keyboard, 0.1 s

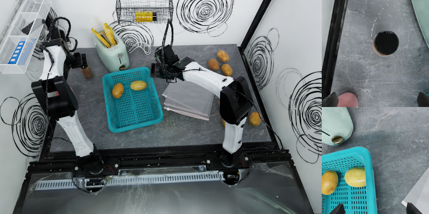R -8 730 615, -37 75 55, 93 35 15, 75. L -431 733 655, -11 91 41, 97 0 26, 91. Camera 901, 1 87 49, 100 -1 0

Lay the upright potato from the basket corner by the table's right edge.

R> a13 s5 j1
